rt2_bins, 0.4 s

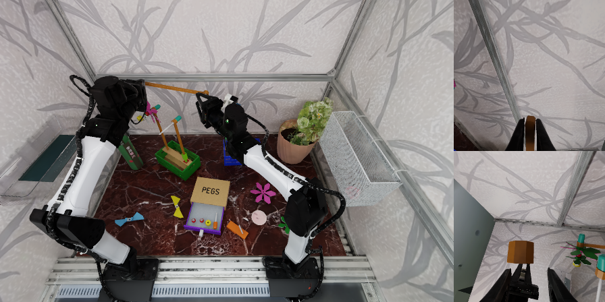R 446 36 473, 74 64 21, 16 14 -98, 39. L 479 233 517, 100 -5 -4, 3 -17 98, 10. Camera -134 -61 878, 65 0 -76, -1 -100 0

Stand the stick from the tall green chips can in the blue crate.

0 129 129 128 128 128 128 145 128 128 128 128 128 128 255
